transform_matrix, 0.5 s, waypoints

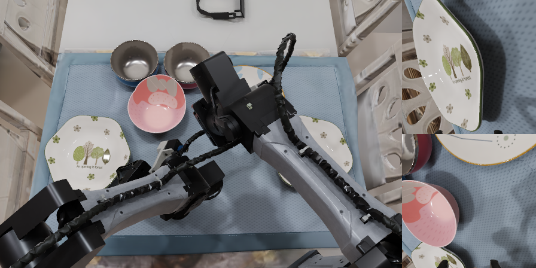R 304 -40 178, 37 19 -91, -73 -54 -41, 31. L 217 134 81, 44 62 -64, -38 -52 -76, 38. Camera -1 0 850, 38 -3 -92, -1 -100 3
right matrix: 0.574 -0.730 0.371 0.304 -0.816 -0.545 0.191 -0.040 0.063 -0.412 -0.909 0.178; gripper: 0.031
left matrix: 0.813 -0.377 0.445 0.217 -0.583 -0.523 0.622 0.134 -0.002 -0.765 -0.644 0.081; gripper: 0.038

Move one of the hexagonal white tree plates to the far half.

right gripper: 0.030
left matrix: 0.809 -0.349 0.473 0.236 -0.585 -0.551 0.594 0.144 0.053 -0.758 -0.650 0.054
